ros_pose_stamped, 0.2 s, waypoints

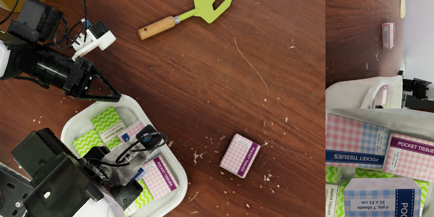R 141 64 100, 25 -11 -96, -30 -95 3, 43. L 262 155 75, 12 -94 -32, -3 -33 94, 4. Camera 157 -6 760, 18 10 -98, 49 -87 0
right_pose: {position: {x: 0.1412, y: 0.0640, z: 0.0996}, orientation: {x: 0.980, y: -0.146, z: 0.132, w: 0.035}}
right_gripper: {position: 0.0429}
left_pose: {position: {x: 0.2617, y: 0.1549, z: 0.0754}, orientation: {x: 0.813, y: 0.024, z: 0.058, w: 0.579}}
left_gripper: {position: 0.0039}

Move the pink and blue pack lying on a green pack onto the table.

right_pose: {position: {x: 0.1381, y: 0.0579, z: 0.1125}, orientation: {x: 0.980, y: -0.145, z: 0.134, w: 0.032}}
right_gripper: {position: 0.0303}
left_pose: {position: {x: 0.2625, y: 0.1588, z: 0.0658}, orientation: {x: 0.827, y: 0.035, z: 0.057, w: 0.559}}
left_gripper: {position: 0.0040}
